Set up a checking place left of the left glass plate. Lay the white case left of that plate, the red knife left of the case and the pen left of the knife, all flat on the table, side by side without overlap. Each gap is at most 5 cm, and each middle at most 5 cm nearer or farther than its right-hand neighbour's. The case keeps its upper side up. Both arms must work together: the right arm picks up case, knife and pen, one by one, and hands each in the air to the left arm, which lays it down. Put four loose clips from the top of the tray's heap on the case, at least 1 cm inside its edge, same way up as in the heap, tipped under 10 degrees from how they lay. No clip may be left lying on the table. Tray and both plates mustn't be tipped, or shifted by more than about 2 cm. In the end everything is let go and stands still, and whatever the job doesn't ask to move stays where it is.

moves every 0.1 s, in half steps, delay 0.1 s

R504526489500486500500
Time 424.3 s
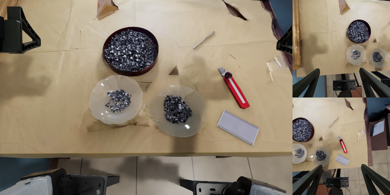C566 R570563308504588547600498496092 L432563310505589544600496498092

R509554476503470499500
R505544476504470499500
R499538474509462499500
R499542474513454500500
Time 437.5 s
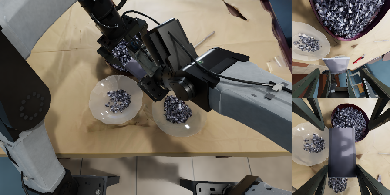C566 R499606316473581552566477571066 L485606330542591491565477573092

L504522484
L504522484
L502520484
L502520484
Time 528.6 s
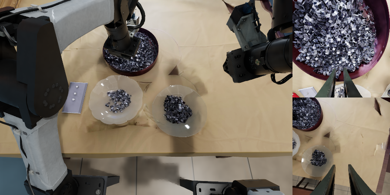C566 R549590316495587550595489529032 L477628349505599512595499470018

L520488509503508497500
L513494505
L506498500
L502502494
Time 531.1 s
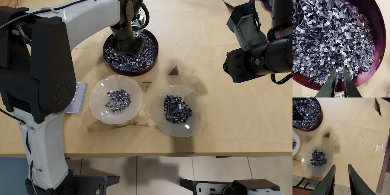C566 R549590316495587550595489529032 L481631352507599514594498466018

L498506495
L498506495
L498506495
L498506495
L498504495
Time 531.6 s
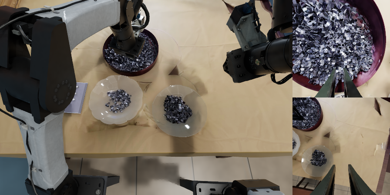C566 R549590316495587550595489529032 L481631352507599514594498466018

L499504497
hold
hold
L500500500500500500489
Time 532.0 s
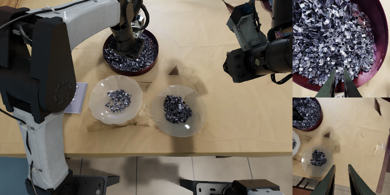C566 R549590316495587550595489529032 L480632352507599513594498466018

L500500500500500500489
L498500499500500500495
hold
hold
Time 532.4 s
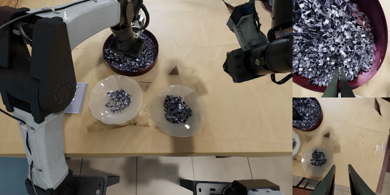C566 R549590316495587550595489529032 L481632352507599513594498466006

hold
L496482494
L494464487
L489448479
L484432475
L467430467507496498500
L451430461512494496500
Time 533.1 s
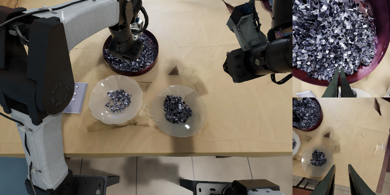C566 R549590316495587550595489529032 L479631347505600508594498466006

L438436454512494496500
L429448457511486498500
L429460455510482497500
L430468453510478497500
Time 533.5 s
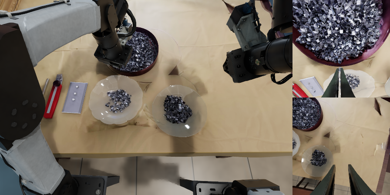C566 R549590316495587550595489529032 L470626337505599509595498470006

L451468471510482497500
L449468471509480499500
L445470465509476499500
L430472453509472499500
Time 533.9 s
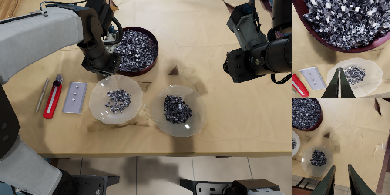C566 R549590316495587550595489529032 L462626329505599509597498477006

L448468474511478498500
L448470473511478500500
L445476465511476500500
L431478451508472501500
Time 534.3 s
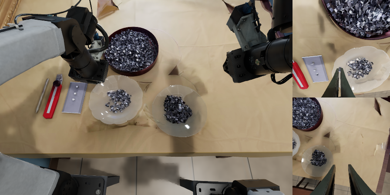C566 R549590316495587550595489529032 L453626322504599510599497488006

L446474472511478500500
L446476472510478502500
L442480462508478501500
L431482451508474501500
